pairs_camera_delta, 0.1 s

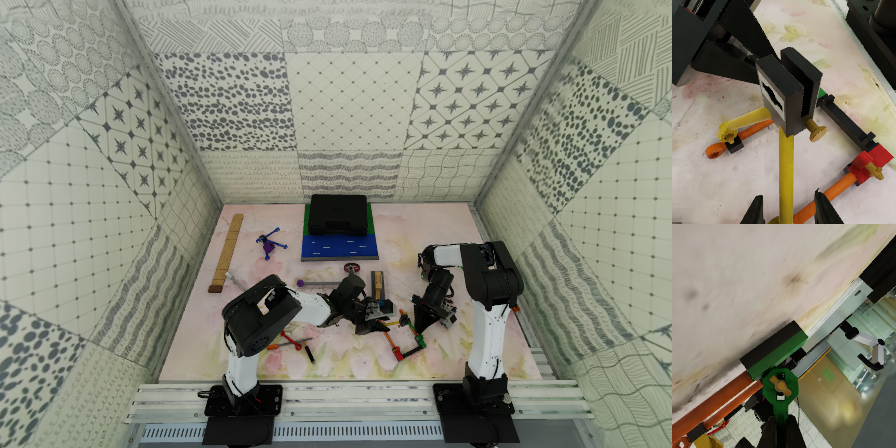R 252 320 810, -45 89 -8, 37 11 -92, 6. L 154 308 818, 86 43 29, -14 73 -67, 30. Camera 877, -1 -64 -77

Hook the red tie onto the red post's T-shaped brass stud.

R: grip=-6 | L: position x=-14 y=-11 z=-5 rotation rx=-0.2 ry=-1.2 rz=-2.0 grip=+1
